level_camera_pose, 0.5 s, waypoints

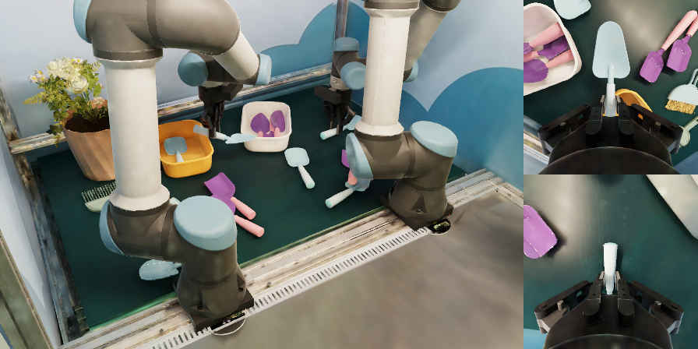R 255 801 1359, -1 100 0, -67 -1 74, 20. L -141 709 1185, 0 100 0, -34 0 -94, 20. Camera 830, 0 59 80, 100 0 0
R564700590499600500433499574020 L465677546500600500466500406020

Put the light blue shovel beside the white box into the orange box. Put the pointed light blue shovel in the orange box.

R564700590499600500433499574000 L440686564499600500405499469000
